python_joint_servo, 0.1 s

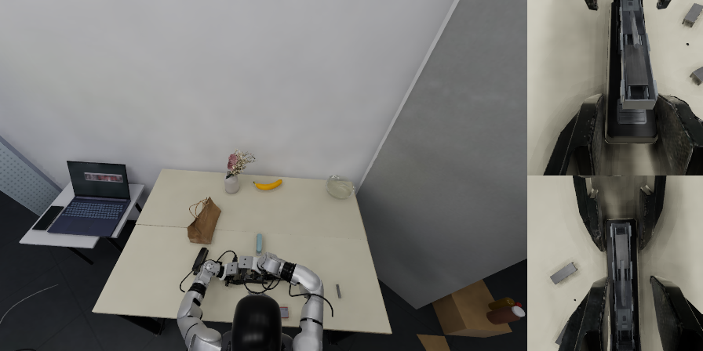R joints -89 -26 71 9 50 61 37, 285 38 64, 2 40 -92, 100 -4 0, 24. L joints -41 39 -32 36 -20 -11 -74, 282 73 9, -1 -86 -51, -100 1 1, 32. Camera -59 -4 1057, 68 2 -74, 5 -100 2
right.servo_j([-1.555, -0.461, 1.240, 0.154, 0.872, 1.066, 0.642])
right.gripper.move(0.024)
left.servo_j([-0.715, 0.688, -0.567, 0.624, -0.342, -0.200, -1.294])
left.gripper.move(0.032)

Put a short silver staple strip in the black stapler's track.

right.servo_j([-1.405, -0.656, 1.115, -0.074, 0.967, 1.077, 0.502])
left.gripper.move(0.000)
